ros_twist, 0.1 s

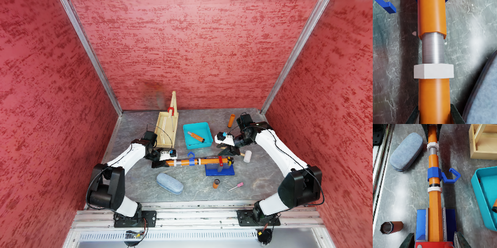R 273 -123 206, -1 72 -70, 100 2 0, 42. L 263 161 82, 2 -53 -85, -100 -1 -1, 28. Camera -116 51 888, 64 0 -77, -1 -100 0

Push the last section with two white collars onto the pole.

right_twist: {linear: {x: 0.000, y: 0.000, z: 0.000}, angular: {x: 0.00, y: 0.00, z: 0.00}}
right_gripper: {position: 0.043}
left_twist: {linear: {x: 0.000, y: 0.000, z: 0.000}, angular: {x: 0.00, y: 0.00, z: 0.00}}
left_gripper: {position: 0.000}
